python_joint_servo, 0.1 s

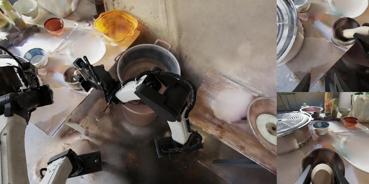R joints 46 116 58 45 -2 1, 377 173 128, 65 72 -23, 74 -67 -3, 37. L joints 15 60 54 -51 7 10, 267 280 186, 56 3 -83, 4 -100 0, 41. Camera -28 4 727, 40 -13 -91, -20 -98 5
right.servo_j([0.808, 2.021, 1.009, 0.779, -0.027, 0.023])
right.gripper.move(0.037)
left.servo_j([0.256, 1.049, 0.948, -0.884, 0.115, 0.182])
left.gripper.move(0.041)

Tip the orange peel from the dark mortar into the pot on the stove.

right.servo_j([0.810, 2.023, 1.007, 0.773, -0.025, 0.020])
right.gripper.move(0.066)
left.gripper.move(0.042)
